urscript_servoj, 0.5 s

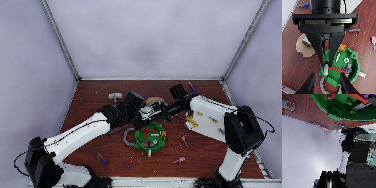R joints 27 102 72 -34 -63 103, 272 7 179, -23 88 -41, -91 -35 -23, 9. L joints -45 75 64 -38 6 27, 249 33 215, 39 -54 -75, -91 -35 -23, 43. Camera -155 47 862, 66 2 -75, 1 -100 -2
servoj([0.4678, 1.7803, 1.2497, -0.5944, -1.0951, 1.8049]) # right
rq_move(230) # right
servoj([-0.7789, 1.3125, 1.1230, -0.6553, 0.1093, 0.4634]) # left
rq_move(140) # left

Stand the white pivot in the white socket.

rq_move(255) # right
servoj([-0.7856, 1.3601, 1.1446, -0.6401, 0.0838, 0.4544]) # left
rq_move(138) # left
